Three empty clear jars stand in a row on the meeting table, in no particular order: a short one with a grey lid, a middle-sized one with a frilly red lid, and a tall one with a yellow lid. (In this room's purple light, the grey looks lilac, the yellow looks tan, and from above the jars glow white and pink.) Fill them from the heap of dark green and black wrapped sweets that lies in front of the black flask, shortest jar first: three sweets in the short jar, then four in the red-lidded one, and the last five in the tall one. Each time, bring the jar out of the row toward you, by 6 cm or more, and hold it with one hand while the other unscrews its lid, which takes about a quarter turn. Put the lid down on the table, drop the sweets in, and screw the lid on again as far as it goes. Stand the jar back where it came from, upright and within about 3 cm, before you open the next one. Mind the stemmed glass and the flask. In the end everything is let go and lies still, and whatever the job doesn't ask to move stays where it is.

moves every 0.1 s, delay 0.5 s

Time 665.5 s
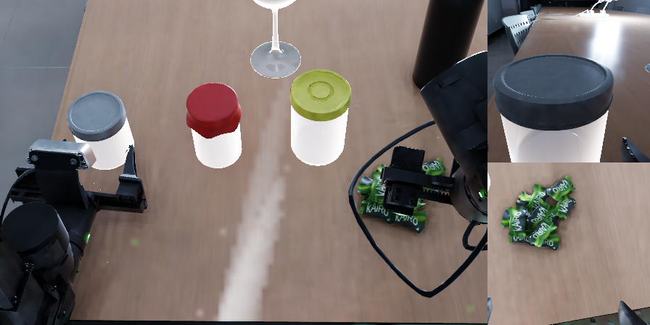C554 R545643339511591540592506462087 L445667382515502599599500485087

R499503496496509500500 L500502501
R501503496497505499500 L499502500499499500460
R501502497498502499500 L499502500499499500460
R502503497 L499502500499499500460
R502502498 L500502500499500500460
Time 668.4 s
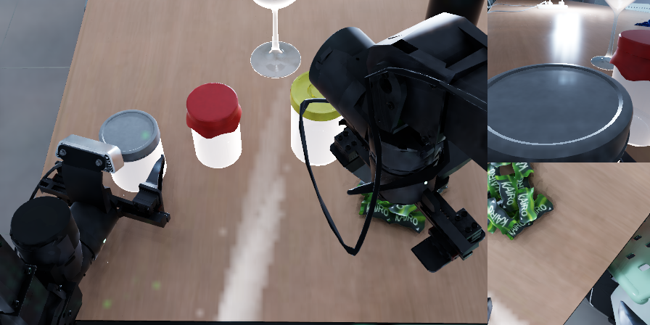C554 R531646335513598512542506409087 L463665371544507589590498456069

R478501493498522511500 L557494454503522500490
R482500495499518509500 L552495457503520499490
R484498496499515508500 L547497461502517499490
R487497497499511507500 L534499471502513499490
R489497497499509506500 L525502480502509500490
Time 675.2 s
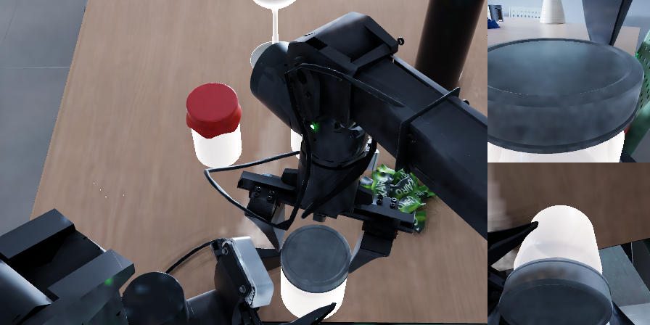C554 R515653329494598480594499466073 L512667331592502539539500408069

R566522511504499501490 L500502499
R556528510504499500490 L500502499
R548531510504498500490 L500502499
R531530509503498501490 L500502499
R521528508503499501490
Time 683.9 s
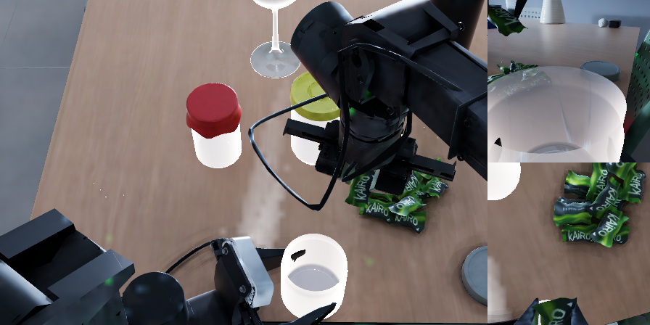C554 R522650345507598518593500462021 L512667331592502539539500408069

R497501497
hold
R501497500
R501498500
R501498500
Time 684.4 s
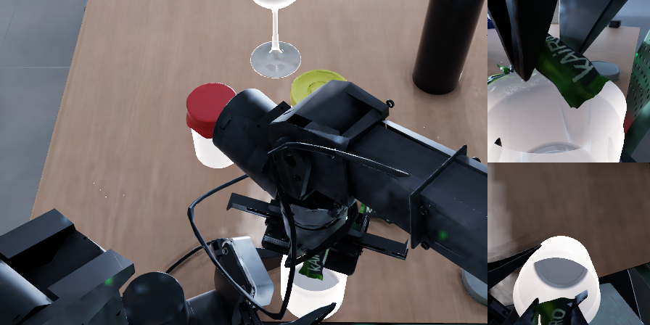C554 R511654330508598519593500462021 L512667331592502539539500408069

hold
hold
hold
hold
R500500500500500500515
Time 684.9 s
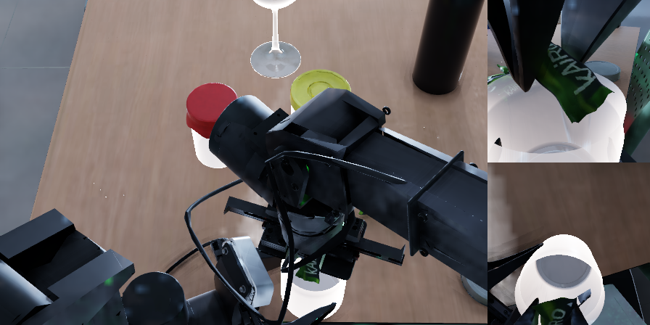C554 R511654330507598520592501462021 L512667331592502539539500408069

R500500500500500500515
R500500500500500500511
hold
hold
hold
hold
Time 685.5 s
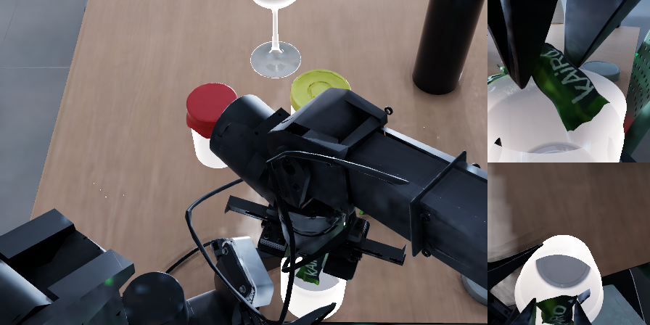C554 R511654330508598520592501462035 L512667331592502539539500408069

R507495506
R514490513500501500500
R532491529500502499500
R545497541499503499500 L500502500
R551504546499503499500
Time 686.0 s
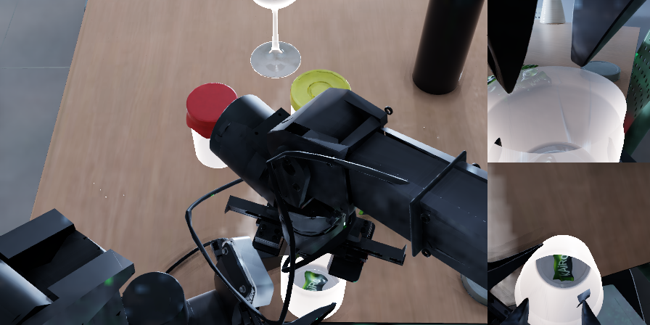C554 R511654330508598520592501462035 L512667331592502539539500408069

R549509545
R536509536498500500500 L500502499
R527507529 L500502499
R514506517 L500502499
R509505510
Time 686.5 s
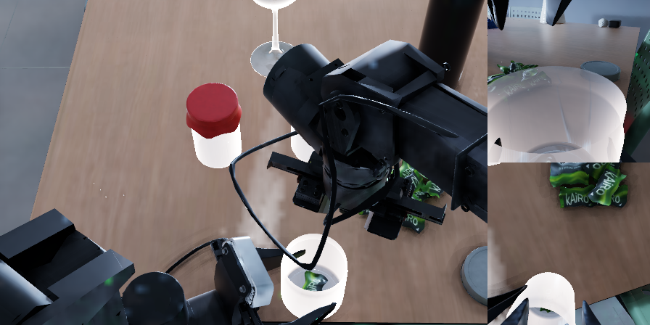C554 R530651346510597521589500455035 L512667331592502539539500408069

R503503504
R500503501
R499503499
R498503499
R498503499
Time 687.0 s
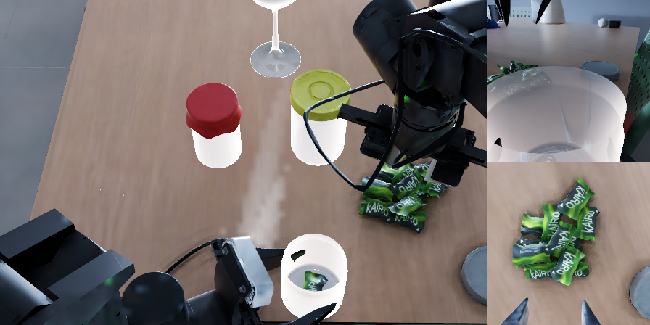C554 R541653356511597521589500454035 L512667331592502539539500408069

R498503499
R499502499
hold
hold
hold
R501507499498509504500
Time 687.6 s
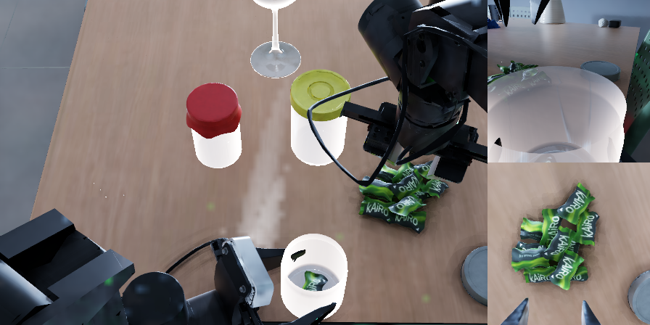C554 R541654357510597520589500455035 L512667331592502539539500408069

R501514498495517508500
R501526497492523511500
R501534497490526512500
R500534498491519508500
R499530499493512504500
R498522500496505501500
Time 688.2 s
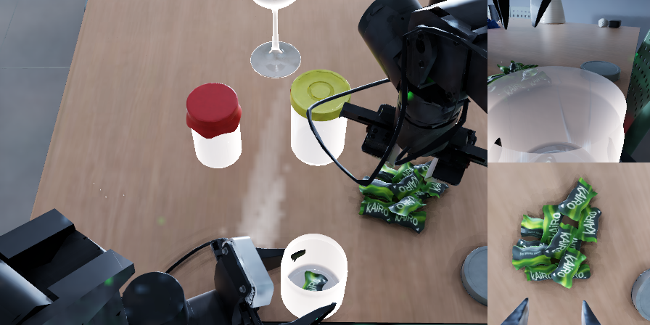C554 R541657356506599515584503445035 L512667331592502539539500408069

R499517500497503500500
R500511500
R500507500498501500500 L500502500
R499503501
hold
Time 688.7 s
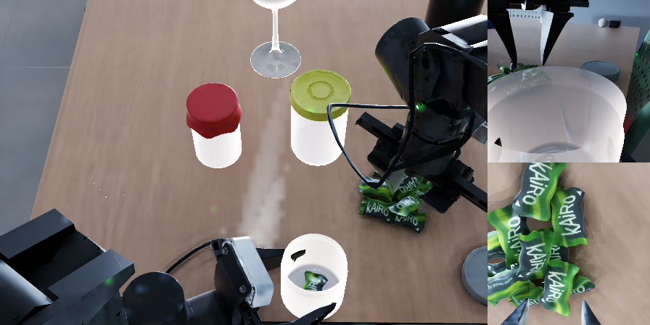C554 R541670355500600503570502429035 L512667331592502539539500408069

L500502499
L500502499
R500500499500501500494 L500502500
R500501499500501499494 L500502500
R500501499500501500489 L500502499
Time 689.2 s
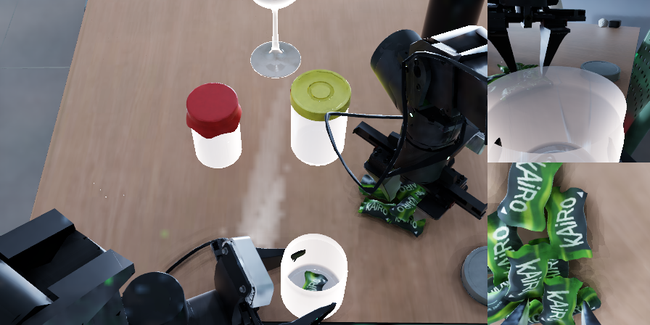C554 R541673355500600501569501428035 L512667331592502539539500408069

R500500499500500500489 L500502499
R500500500500500500489 L500502499
R500499501501500500489
R500499501501500500494
R500499501501500500494
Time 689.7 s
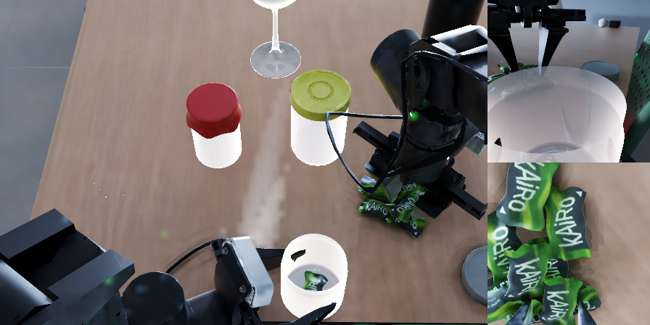C554 R541673355500600500569500428028 L512667331592502539539500408069

R500499501501500500494
R500499501501500500504
L500502500
hold
L500502500
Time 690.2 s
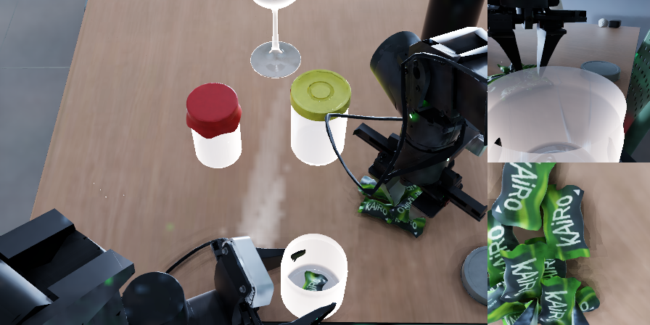C554 R541673355500600500569500428022 L512667331592502539539500408069

L500502499
L500502499
L500502499
R499486498
R498472497500499500500
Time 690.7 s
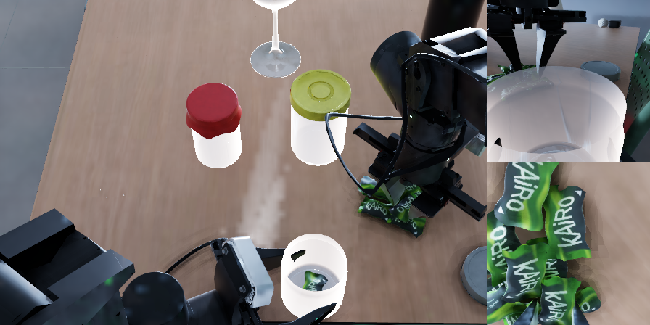C554 R541673355500600501569501427022 L512667331592502539539500408069

R489457488500495500500
R482451479499493499500
R468459466498492499500
R461469459498492499500
R455485454498494500500
R452496453498496500500 L500502500
R460506462
R469512472499499500500 L500502500
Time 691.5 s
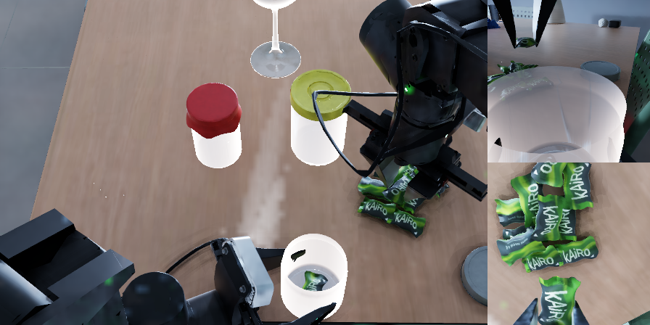C554 R532654348500600502575502434022 L512667331592502539539500408069

R483512486 L500502499
R490509493 L500502499
R495505498
R498502499
L500502500
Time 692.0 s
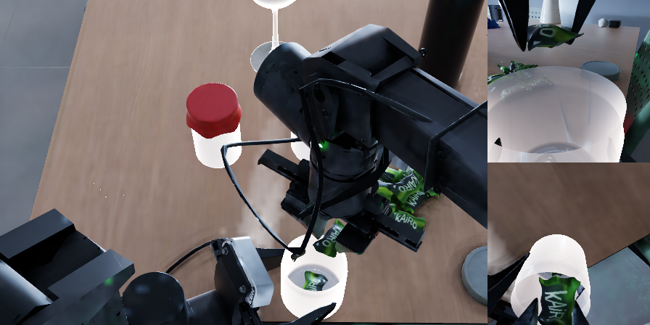C554 R513654330501600500580500439022 L512667331592502539539500408069

L500502500
L500502500
L500502499
L500502499
L500502500
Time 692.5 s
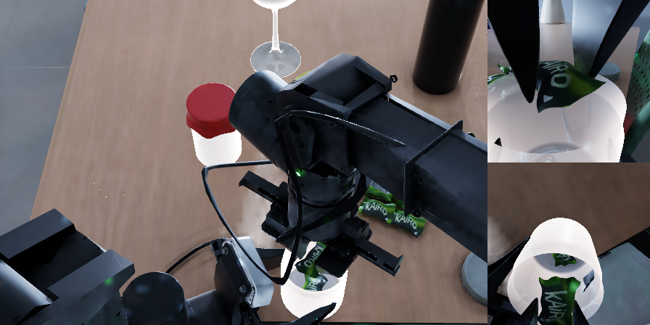C554 R511655329500600501579500439022 L512667331592502539539500408069

R500501500500500500514
R500501500500500500514 L500502499
R500500501500500501510 L500502499
L500502500
hold
L500502499
L500502499
R505494505501499500500
R512489511501498499500 L500502500
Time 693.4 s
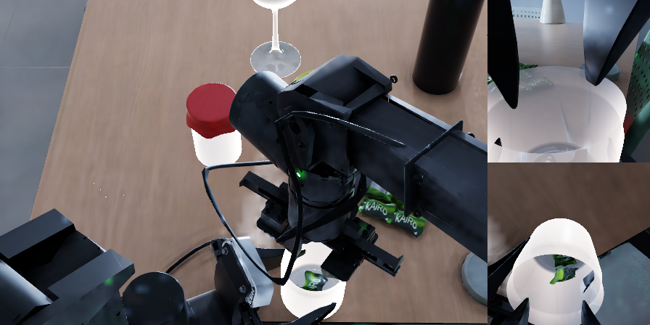C554 R511656329500600501579500439035 L512667331592502539539500408069

R528489527504496497500
R541495540506494495500 L500502499
R550501548507492493500 L500502499
R550505550508491493500 L500502500
R546506548508491493500
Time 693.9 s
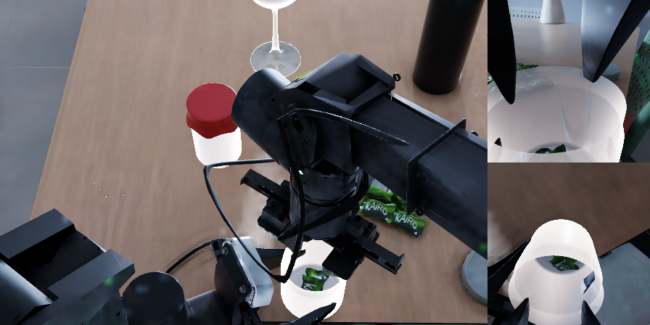C554 R512654331499600501579502439035 L512667331592502539539500408069

R541505546508491494500 L500502499
R532504536506492495500 L500502499
R526504529504493496500 L500502499
R516503519503495497500 L500502499
R511503513502497497500
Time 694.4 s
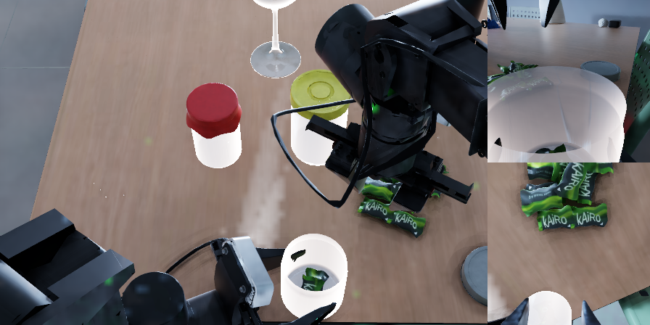C554 R536653352506599513585502447035 L512667331592502539539500408069

R505503507501498498500
R502503504
R501502503
R501502503
R501503502
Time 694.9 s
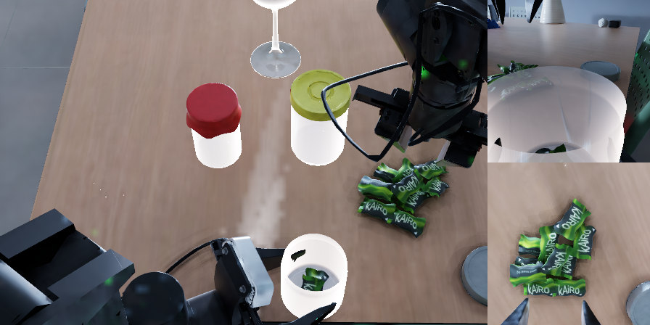C554 R545653362509598519589501454035 L512667331592502539539500408069

R502503502
R502502502
R501502501
hold
hold
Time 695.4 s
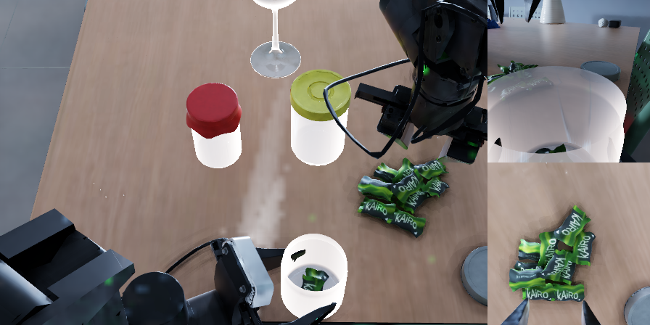C554 R545654362509598519589501454035 L512667331592502539539500408069

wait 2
R507507508501507502505
R513515515502514504505
R519529521500521505508
R520539523499523505506
R512539516497517504500
R505533510496510503500
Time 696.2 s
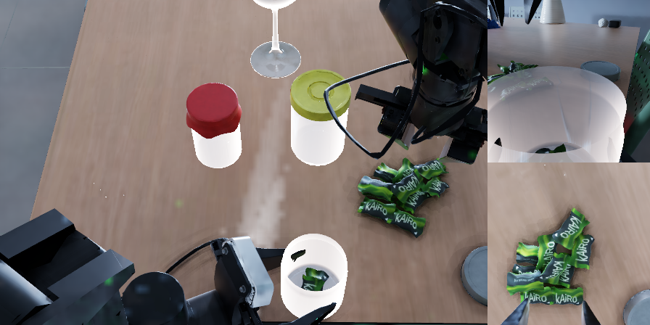C554 R547655364509598520587501451038 L512667331592502539539500408069

R499523504497504502500
R499518501497502501500
R498511500
R499508499
R499503500
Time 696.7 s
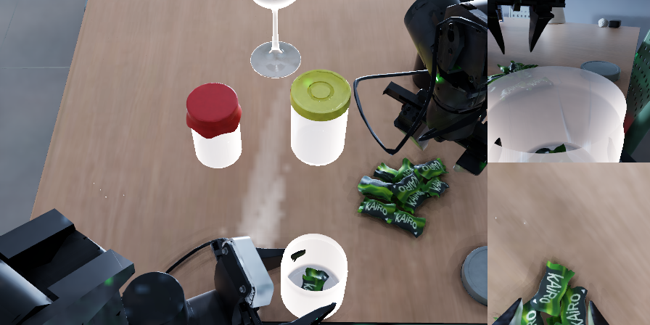C554 R554672371511598514573502431045 L512667331592502539539500408069

R499501499
hold
hold
R499500499499501501494
R499500499499501501494
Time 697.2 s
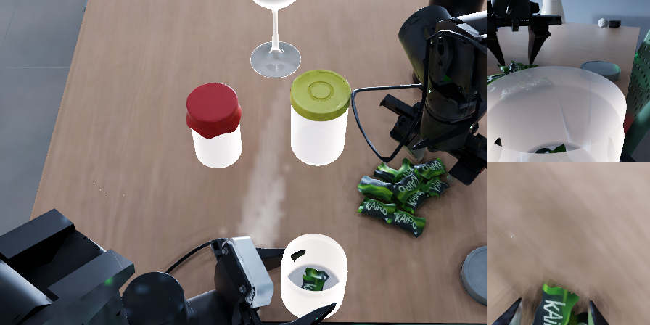C554 R554676372511599512572500431045 L512667331592502539539500408069

R499500499499501501489
R500501498499501501489
R500500499499500500489
R500500499499500500489
R500500500499500500489
R500501500500500500489
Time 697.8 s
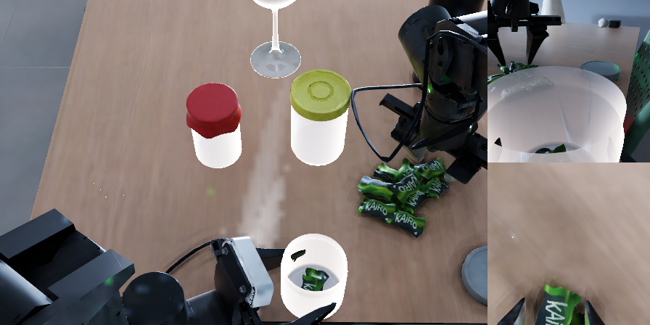C554 R554676372510599512572501430034 L512667331592502539539500408069

R500501500500500500489
R500500500500500500494
R500500500500500500494
R500500500500500500494
R500500500500500500504
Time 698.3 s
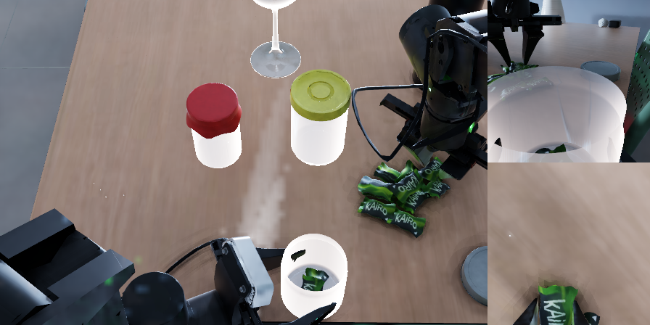C554 R554676372510599511571500430022 L512667331592502539539500408069

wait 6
R499488499500499500500
R498477497500498500500
R490460489501492499500 L500502499
R483448481503486498500
R472446473504483498500
R469454467503483498500
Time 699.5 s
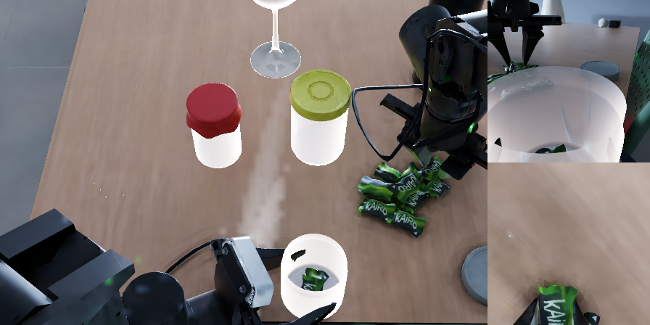C554 R554675371510599510571500430022 L512667331592502539539500408069

R464471459502486497500
R459480455502489498500
R455489455503492499500
R454494456503494500500
R458499460503496499500
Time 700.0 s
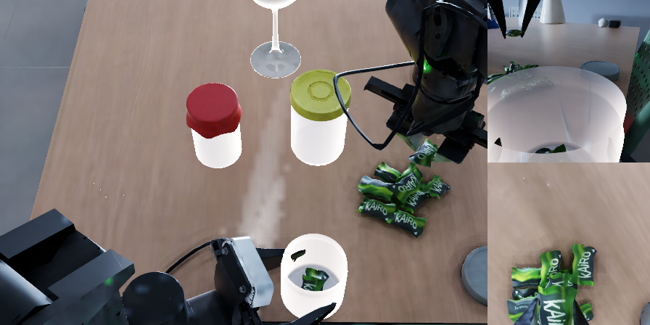C554 R544656363508598515583502444022 L512667331592502539539500408069

R460500463503497500500
R470504472503498500500
R478506480503498500500
R488506490503499500500
R493503497503500500500
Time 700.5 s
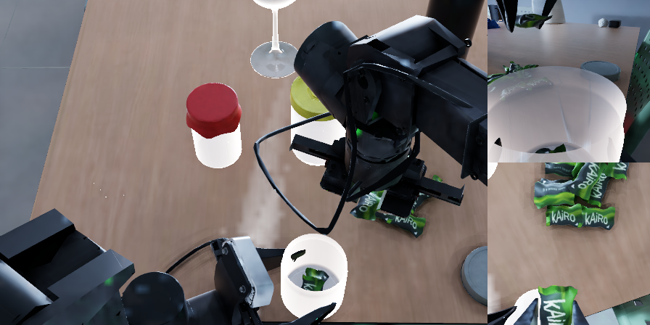C554 R523652340508598517591500458022 L512667331592502539539500408069

R497499501503500500500
R499497502
R501497502
R501497502
R500496502
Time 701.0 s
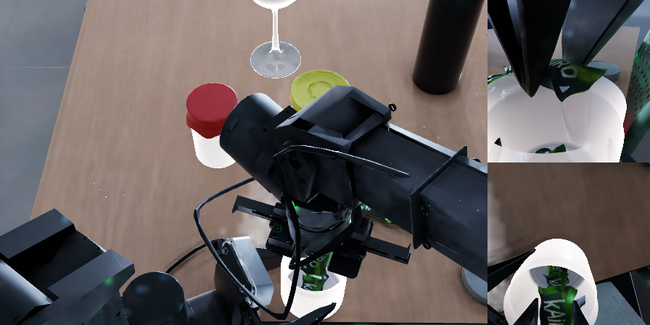C554 R512656330507598518592500461022 L512667331592502539539500408069

R500497502
R500498501
R500498501
hold
hold
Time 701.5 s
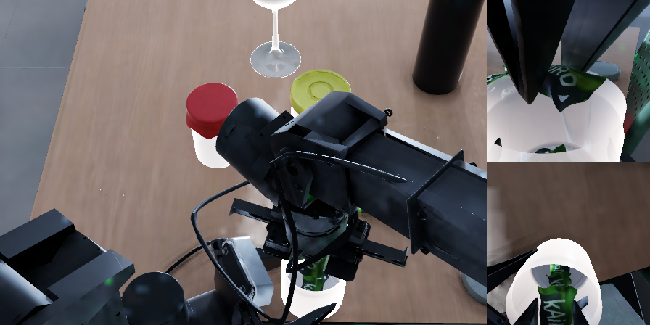C554 R512656331508598519592500461022 L512667331592502539539500408069

hold
R500500500500500500515
R500500500500500500515
R500500500500500500510
hold
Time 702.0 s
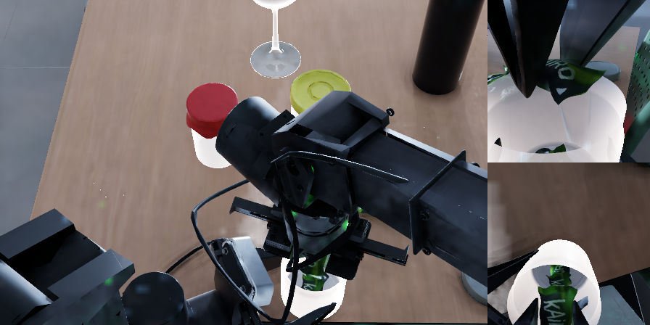C554 R512656331508598520592500461022 L512667331592502539539500408069

hold
hold
R510495501499500500500
R520490501498500501500
R544493502493499502514
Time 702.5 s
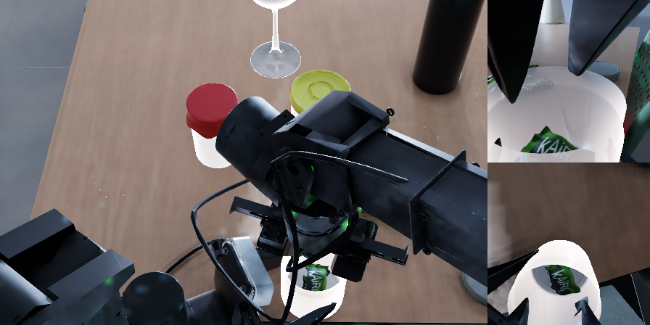C554 R512656331508598520592500461036 L512667331592502539539500408069

R562501501489498503514
R573508501487497503519
R572510500486495504512
R566515500486494505518
R563519499487494505513
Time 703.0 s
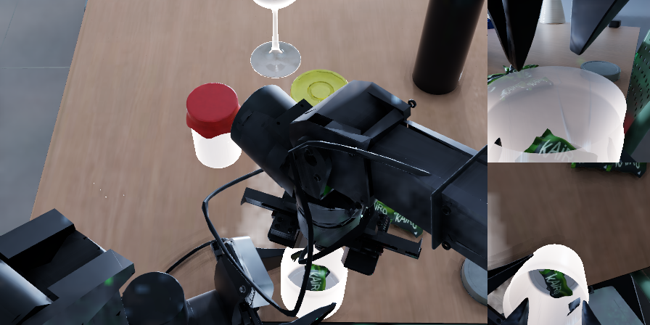C554 R519653332506598519592502461041 L512667331592502539539500408069

R547522497489495504519
R533525497491496503513
R516522497493496503511
R509516498495497503505
R502509498497498503500
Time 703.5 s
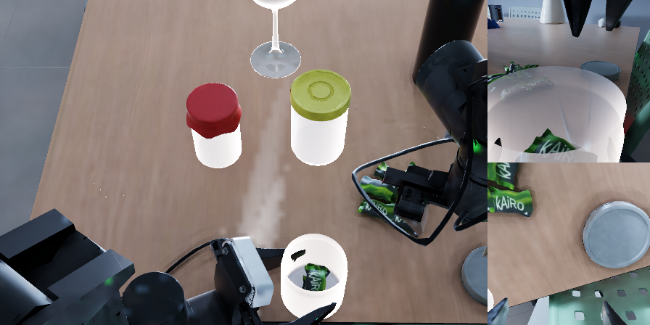C554 R557657334500600499592500461073 L512667331592502539539500408069

R499506497498499502500
R498505497
R498504497
R498503497
R498503496
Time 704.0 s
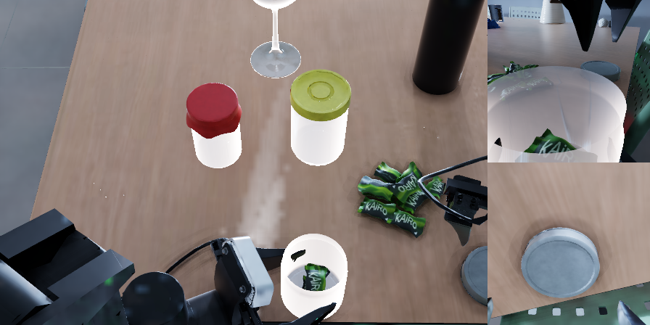C554 R565663334498600493593499464086 L512667331592502539539500408069

R498503497
R499502498
hold
hold
hold
